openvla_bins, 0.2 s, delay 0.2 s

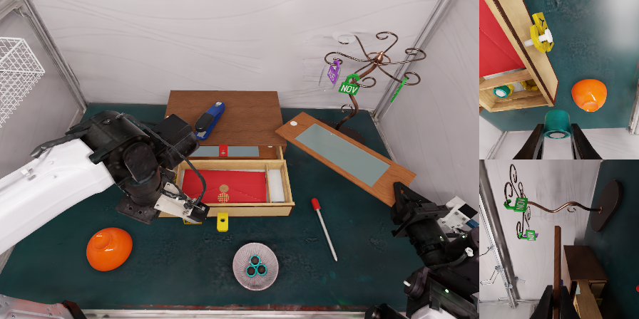R 346 65 557, -9 -74 66, 2 66 75, 6. L -183 93 534, -19 44 88, -32 82 -48, 25. Camera 688, 3 -61 -79

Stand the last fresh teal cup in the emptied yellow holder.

128 128 128 128 128 128 0 130 124 137 129 122 118 39
